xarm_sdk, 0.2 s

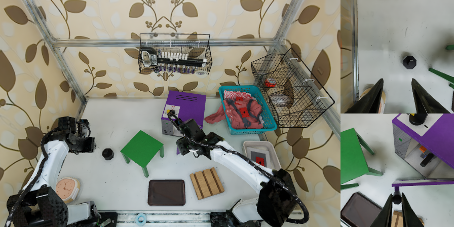R 301 -88 161, 49 31 -81, 52 -86 -1, 16. L 294 361 147, 38 0 -92, 2 -100 1, 55. Camera -123 -40 907, 63 1 -78, 0 -100 -1
right.set_servo_cartesian([301.2, -88.0, 161.4, -179.4, -35.5, 30.7])
right.set_gripper_position(146)
left.set_servo_cartesian([293.9, 360.7, 146.8, 179.6, -22.6, 1.2])
left.set_gripper_position(499)

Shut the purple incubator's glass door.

right.set_servo_cartesian([342.0, -70.3, 153.6, -180.0, -33.1, 13.9])
right.set_gripper_position(94)
left.set_servo_cartesian([293.9, 360.6, 146.9, 179.6, -22.6, 1.2])
left.set_gripper_position(505)
